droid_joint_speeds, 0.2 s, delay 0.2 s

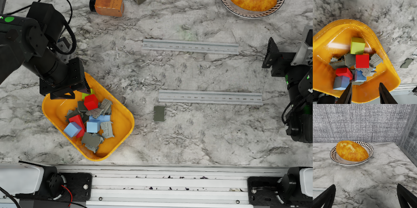R joints -2 88 12 66 0 1, 369 -314 111, 98 -3 -18, -3 -100 0, 92. L joints -10 86 65 -72 13 -24, 230 225 111, -8 -21 -97, 26 -95 18, 40. Camera 7 -6 712, 30 6 -95, 2 -100 -5

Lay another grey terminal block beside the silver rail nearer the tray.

[0.00, 0.00, 0.00, 0.00, 0.00, 0.00, 0.00, 0.00, 0.02, -0.09, 0.10, 0.01, 0.02, 0.57]
